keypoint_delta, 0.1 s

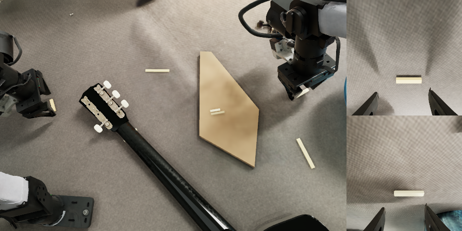R 195 670 282, 10 97 -20, 89 1 45, 51. L -449 673 293, 8 100 1, -36 2 93, 65. Camera 706, -15 93 33, 99 16 0

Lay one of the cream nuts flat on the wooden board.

R500500500496500498504500502 L505493509477499500485502494
